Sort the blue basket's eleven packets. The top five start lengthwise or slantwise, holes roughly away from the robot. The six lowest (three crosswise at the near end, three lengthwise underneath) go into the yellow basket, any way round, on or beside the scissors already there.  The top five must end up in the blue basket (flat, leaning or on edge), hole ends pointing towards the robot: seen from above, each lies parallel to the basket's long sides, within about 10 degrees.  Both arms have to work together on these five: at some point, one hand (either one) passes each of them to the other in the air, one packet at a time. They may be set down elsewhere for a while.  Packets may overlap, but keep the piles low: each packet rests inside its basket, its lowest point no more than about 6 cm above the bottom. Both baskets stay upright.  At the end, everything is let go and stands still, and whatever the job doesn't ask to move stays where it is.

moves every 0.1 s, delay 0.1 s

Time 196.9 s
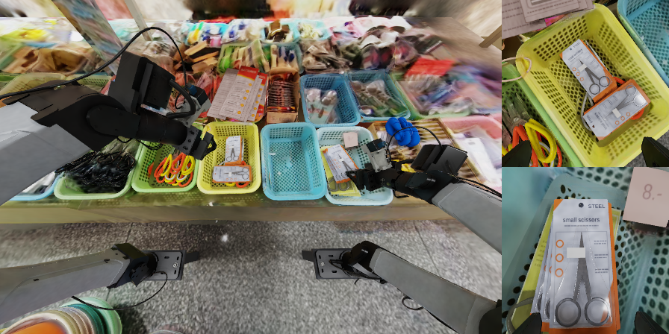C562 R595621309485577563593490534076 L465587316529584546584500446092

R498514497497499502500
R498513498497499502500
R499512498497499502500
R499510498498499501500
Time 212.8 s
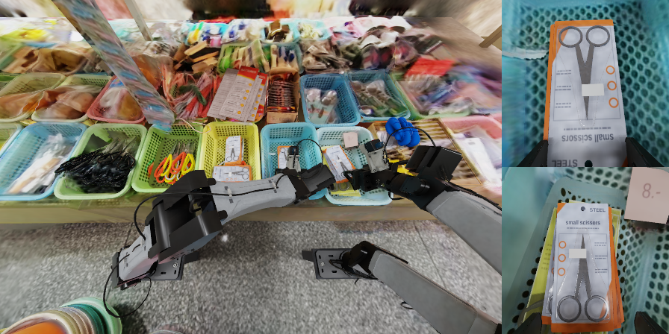C562 R592620308489576564596490528075 L536634313507572569600493496064

L498500509506496500500
L496503508506496501500
L495504507505496502500
L494505506505496503500
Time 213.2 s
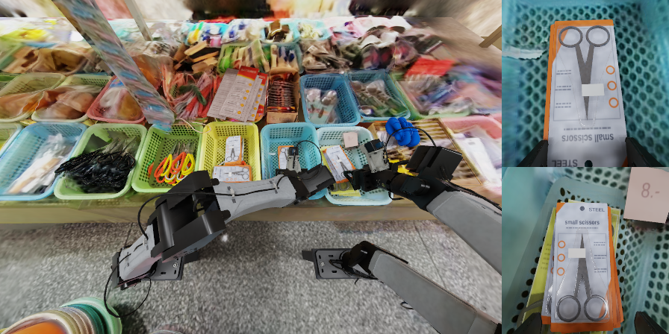C562 R592620308490576564596490527075 L537635314509571570600491497064

L493505506505496503500
L494504506505497502500
L494504506505497502500
L492504505504497503500
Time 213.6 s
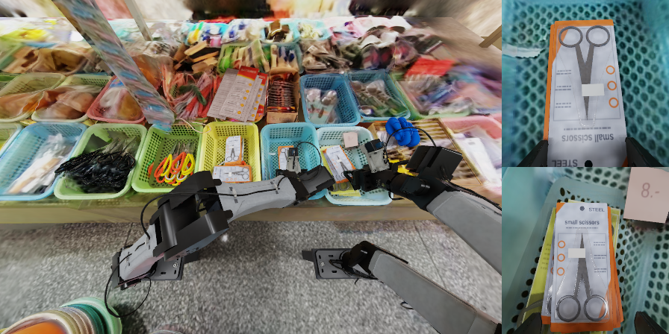C562 R592620308490576564596490527075 L537636314509571570599490497064

L491503504504497504500
L491503504504497504500
L491503504504497504500
L491503505504497504500
L493503504503497503500
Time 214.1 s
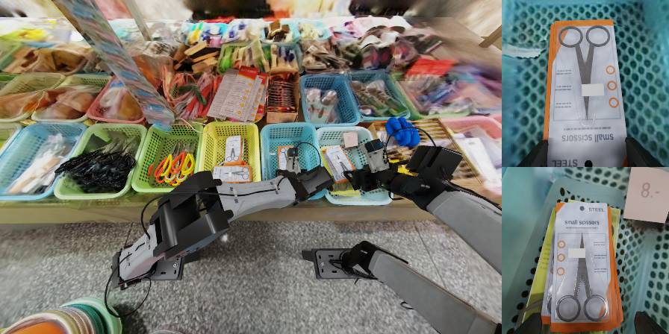C562 R592620308490576564596490527075 L537637315507570571600491498064

L495501503502498502500
L497500502
L498499501
hold
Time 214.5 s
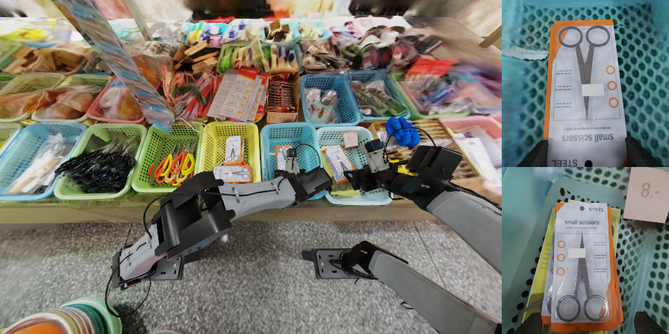C562 R592620308490576564596490527075 L536637315505568573600493499064

hold
hold
R499507500499500501500 L500500500500500500514
R498515500 L500500500500500500513
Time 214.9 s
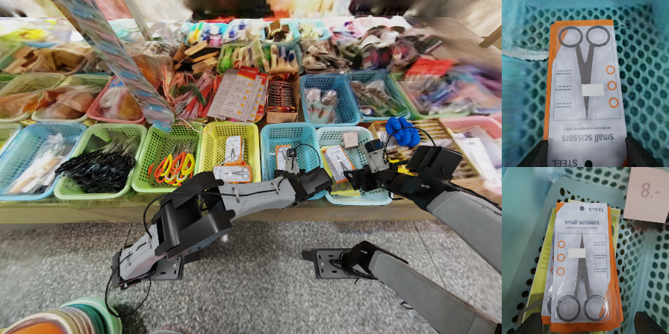C562 R592620308490576564596490527075 L535637315505568573600493500068

R498520499497500503500 L500500500500500500507
R496525496495500504500
R496520497496500504500 L500494500
R496516497497500503500 L500488500501500498500
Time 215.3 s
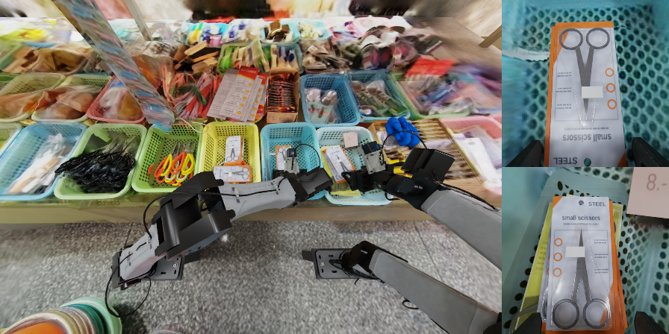C562 R592624309489576564596491527075 L535637315504569573600494500076

R496512497497500503500 L501487501
R497509497498500503500 L502483501502500496500
R497507498498500502500 L503478501502500496500
R497507498 L503475501502500495500
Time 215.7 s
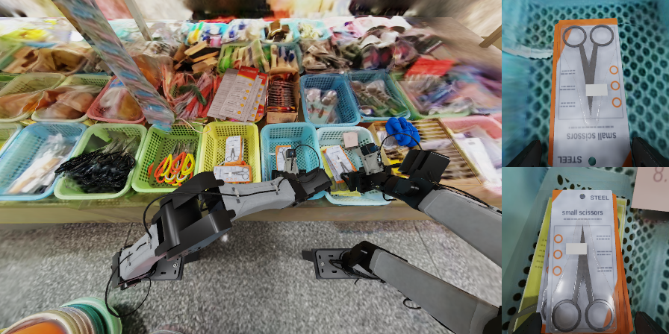C562 R592625308489577563596492527075 L534638315504568573600495500076

R497507498 L504472501503500495500
R497507498 L504470501503500494500
R497506498 L505467501503501494500
R498503499 L505465501503501493500
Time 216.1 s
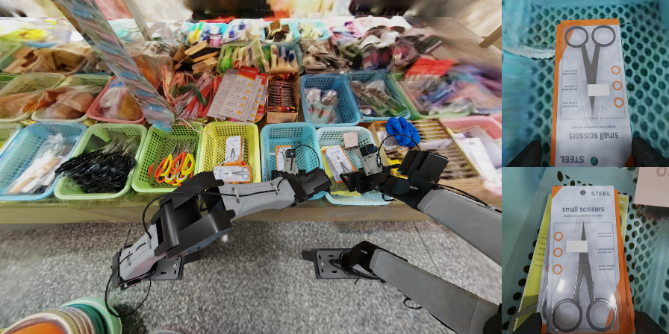C562 R592627308488578562596493527075 L534638315503568573600495500076

L506466502503501493500
L507469502503501494500
L507471502503501494500
L507472502503501494500
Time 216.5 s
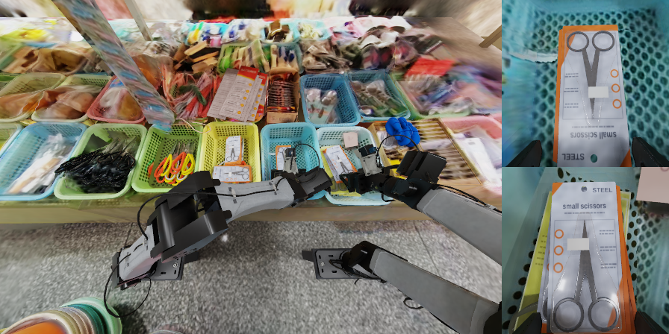C562 R592627308488578562596493527075 L534636315504568573600494500076

L507473502503501494500
L507473502503501494500
L505476501502500495500
L503484500
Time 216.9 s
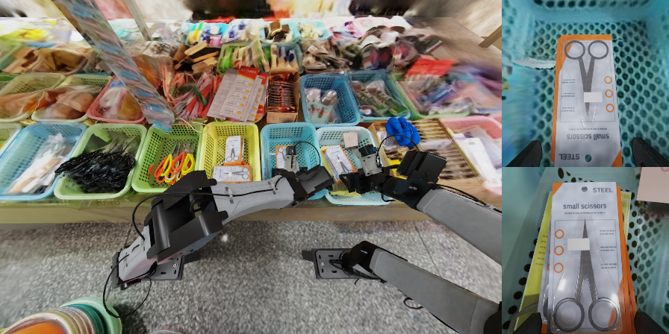C562 R592627308488578562596494527075 L535630316507566575599490500076

L502494500
hold
hold
hold
hold
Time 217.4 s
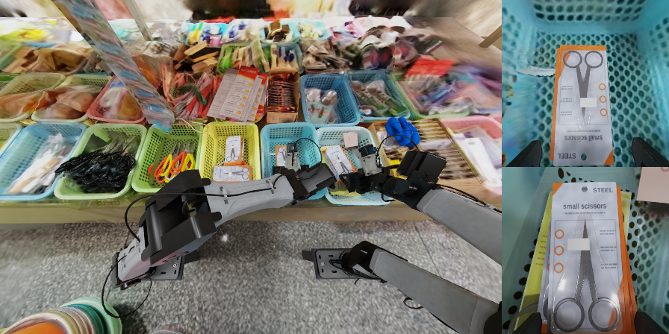C562 R592627308488578562596494527075 L535629316507566575599489500076

L502500500
L502500500
L502500500
hold
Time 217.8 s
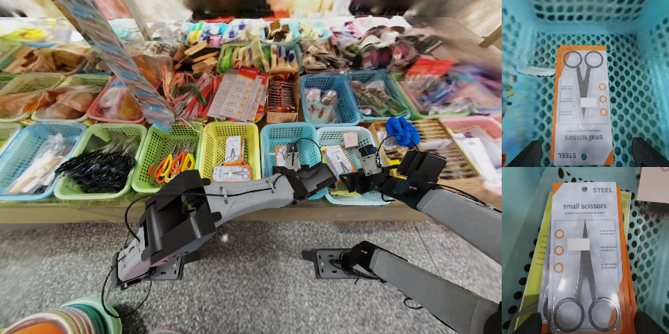C562 R592627308488578562596494527075 L535628316507566575599489500076

hold
L500503500
L500503500
R500500500500500500494 L500503500
R500500500500500500494 L500503500
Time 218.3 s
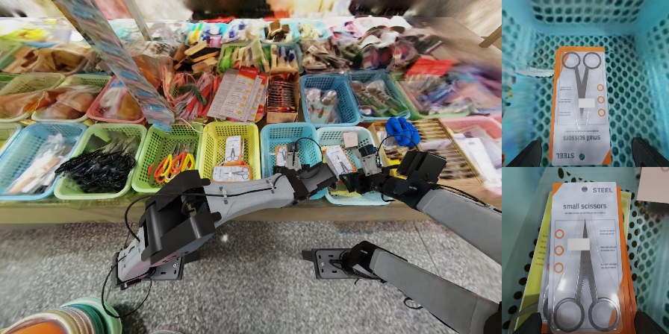C562 R592627308488578562596494527073 L536628316508566575599488500076

R500500500500500500488 L500503500
R500500500500500500488 L500503500
R500500500500500500488 L500503500
R500500500500500500488 L499503500
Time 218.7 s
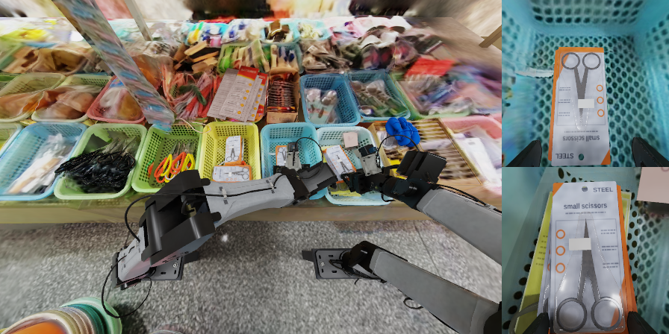C562 R592627308488578562596494527063 L536628316508566575599488500076

R500500500500500500494 L499503500
R500500500500500500494 L499503500
R498493500503500500494 L500495499500508501500
R497487501505500499504 L500487499500516501500
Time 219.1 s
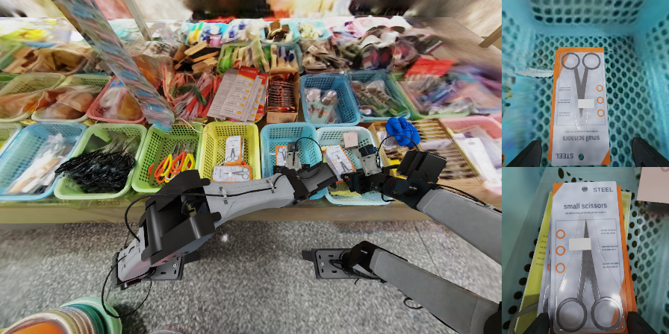C562 R592627308488578562596494527063 L536628316509565575599487499076

R495479501508500498500 L498480498499523502500
R495474502511500498500 L498468497499527502500
R493472501511499498500 L499461501499528501500
R492473501511499499500 L497463501499529501500
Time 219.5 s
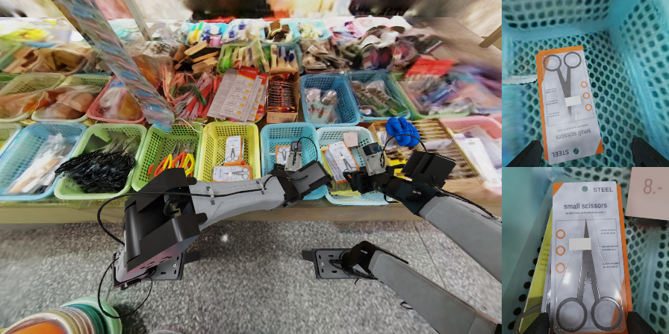C562 R591621308490572569596488525063 L538622315526565571596488476076

R493481501508499499500 L497477499499522502500
R494491500504499500500 L497489497499515502500
R495497500 L498495496499509501500
R496497500 L497496497499505500500
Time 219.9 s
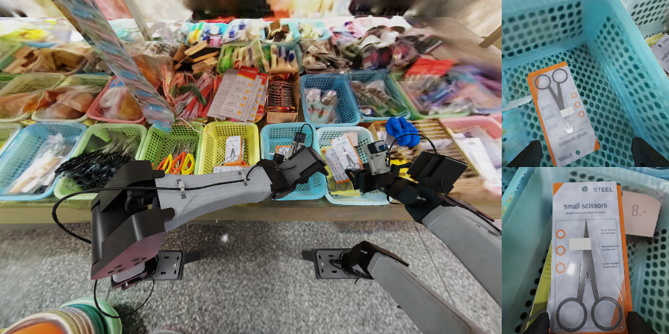C562 R591616308491568573596486525063 L538618315535567566592490461076

R497497500 L496493499499503498500
R497497500 L495493500
R497497500 L496492501
R498498500 L498492503
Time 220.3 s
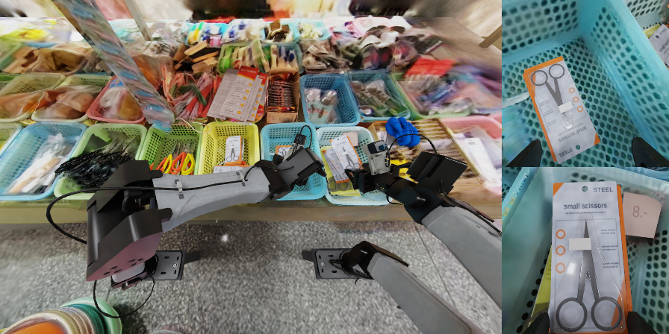C562 R590616308490567574596486525063 L537618314537567564590489459076

L499495502
hold
L499502500
hold
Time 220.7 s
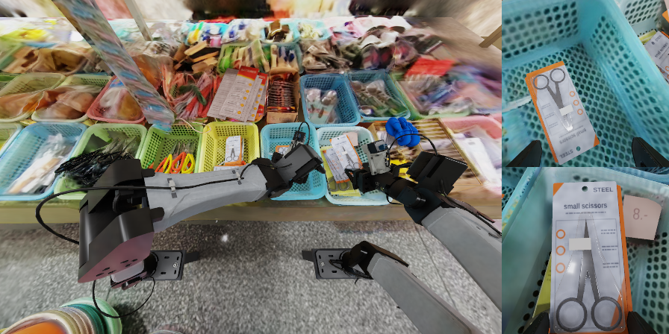C562 R590616308490567574596486525063 L537617314538567564590488458076

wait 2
R497496501499497501500 L498499501500503501500
R495493501498493501500 L496498501500506502500
R492484505498488500500 L494495501500511502500
R493473511501484498500 L494492501500515502500
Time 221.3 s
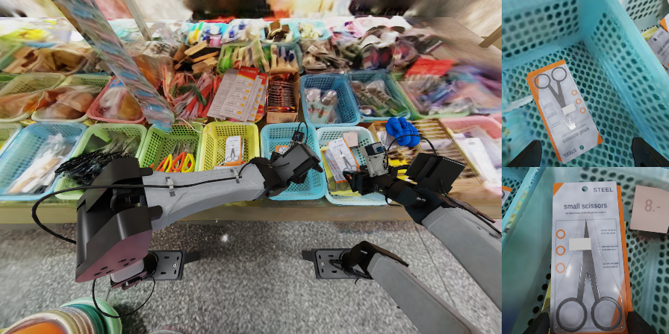C562 R587617306484571569595492530064 L536617315540567562589489455076

R492466515502479498500 L493490500500519503500
R489466514501476498500 L493491499499522504500
R487469515502474497500 L494492497500525504500
R487471516503473497500 L494493496500527505500
